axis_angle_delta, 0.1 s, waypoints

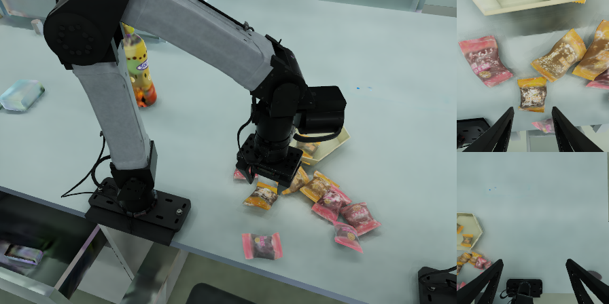R 271 -353 307, 45 1 -89, 2 -100 0, 95. L 97 78 56, 0 0 -100, -16 -99 0, 58. Camera -279 25 551, 64 22 -73, 32 -95 -1

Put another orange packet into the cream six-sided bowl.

right position: 0.0 0.0 0.0
left position: 0.0 0.0 -1.0; rotation: -0.32 -0.75 -0.58 0.2; gripper: 5.9
